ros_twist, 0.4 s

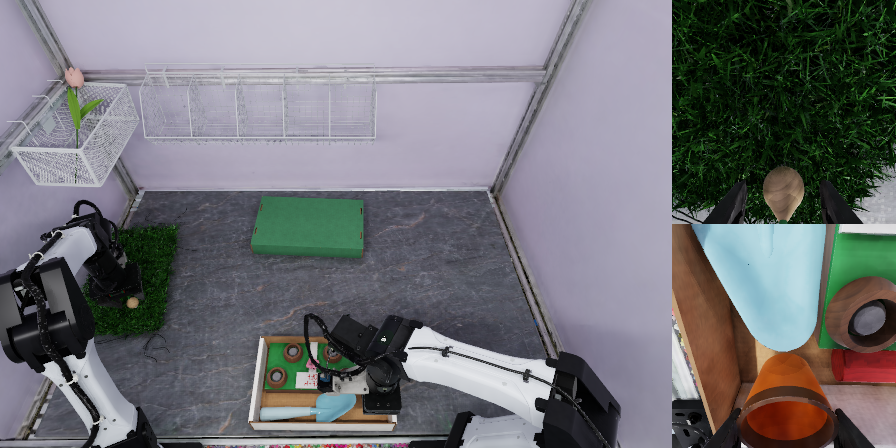R 104 -139 67, -1 1 -100, 100 -1 -1, 56. L 339 437 41, 1 0 -100, 37 -93 0, 47. Camera -128 -54 864, 65 -1 -76, -1 -100 0

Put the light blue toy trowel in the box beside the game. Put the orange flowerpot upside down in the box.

right_twist: {linear: {x: -0.001, y: 0.000, z: -0.026}, angular: {x: 0.00, y: 0.00, z: 0.00}}
right_gripper: {position: 0.050}
left_twist: {linear: {x: -0.001, y: 0.001, z: 0.001}, angular: {x: 0.00, y: 0.00, z: 0.00}}
left_gripper: {position: 0.046}
